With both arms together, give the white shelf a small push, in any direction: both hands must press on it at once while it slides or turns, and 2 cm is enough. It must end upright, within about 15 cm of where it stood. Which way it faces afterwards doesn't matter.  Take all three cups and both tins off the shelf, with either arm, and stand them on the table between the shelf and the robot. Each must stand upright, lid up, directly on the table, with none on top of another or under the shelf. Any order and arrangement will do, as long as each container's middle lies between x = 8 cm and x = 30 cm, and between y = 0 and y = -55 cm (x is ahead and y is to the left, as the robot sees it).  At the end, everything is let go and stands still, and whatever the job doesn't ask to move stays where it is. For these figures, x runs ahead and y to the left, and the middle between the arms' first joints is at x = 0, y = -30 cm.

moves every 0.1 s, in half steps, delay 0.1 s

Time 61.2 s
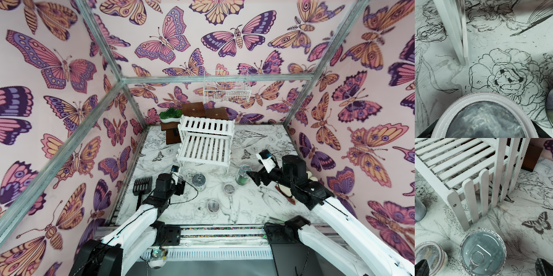C551 R555650326447555564577500564092 L461689328521565573597497474069

L499506502507502499490
L500502500507502499490
hold
L499504497
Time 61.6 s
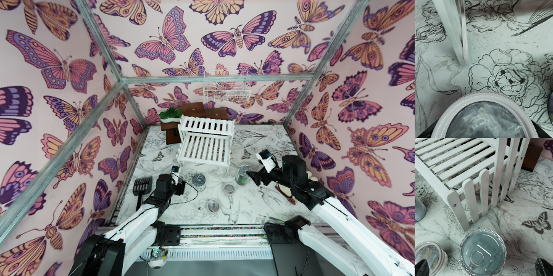C551 R555650326447555564577500564092 L461689329522564574597497474069

L498506495
L498504495
hold
hold
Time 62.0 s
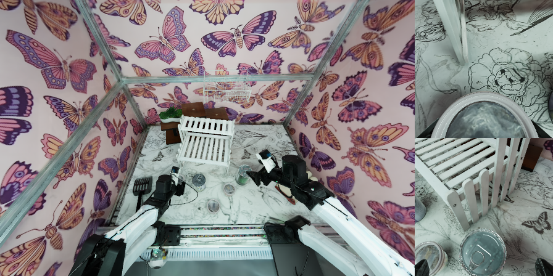C551 R555650326447555564577500564092 L461690329522563575596497474069

hold
hold
hold
hold
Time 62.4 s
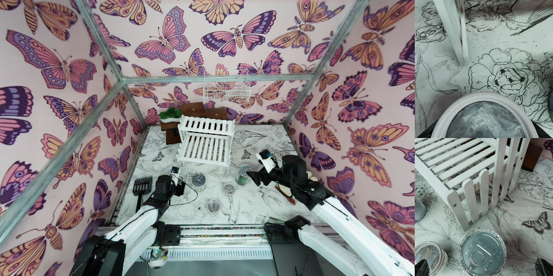C551 R555650326447555564577500564092 L461690328522562575596498473069

hold
hold
L500502500497500501524
L500502500497500501524
L500502500498500499518
